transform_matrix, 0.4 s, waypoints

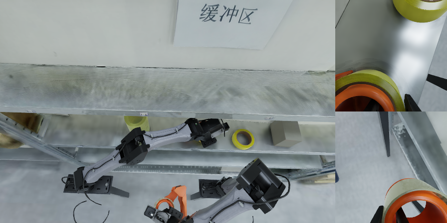R -116 -31 67, 24 49 -84, 91 -42 0, 17. L 236 -267 40, 17 -47 -86, -94 -35 1, 34. Camera -80 -45 893, 48 0 -88, 3 -100 2
right matrix: 0.352 0.906 0.235 -0.116 0.759 -0.423 0.494 -0.031 0.547 0.005 -0.837 0.067; gripper: 0.017
left matrix: 0.306 -0.937 0.170 0.236 -0.809 -0.350 -0.473 -0.267 0.502 0.007 -0.865 0.040; gripper: 0.034

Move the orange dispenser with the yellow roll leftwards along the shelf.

right matrix: 0.350 0.908 0.232 -0.116 0.763 -0.420 0.491 -0.031 0.543 0.005 -0.839 0.067; gripper: 0.000
left matrix: 0.318 -0.935 0.158 0.232 -0.833 -0.355 -0.424 -0.255 0.452 0.003 -0.892 0.063; gripper: 0.000
